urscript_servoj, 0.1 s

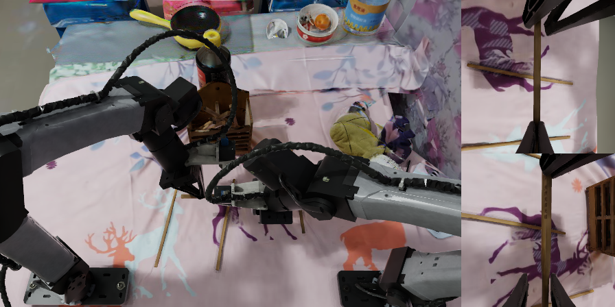R joints 60 76 45 -31 2 -35, 159 -43 95, 26 39 -88, 96 2 29, 25. L joints -37 96 65 -62 33 48, 168 68 105, -36 -42 -83, -92 -1 40, 6. Camera -89 -3 733, 48 1 -87, 1 -100 -1
servoj([1.0488, 1.3296, 0.7836, -0.5338, 0.0324, -0.6062]) # right
rq_move(186) # right
servoj([-0.6510, 1.6679, 1.1379, -1.0766, 0.5792, 0.8312]) # left
rq_move(240) # left

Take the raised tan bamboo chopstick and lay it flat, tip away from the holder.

servoj([1.0363, 1.3745, 0.7797, -0.4757, 0.0247, -0.6068]) # right
rq_move(183) # right
rq_move(255) # left
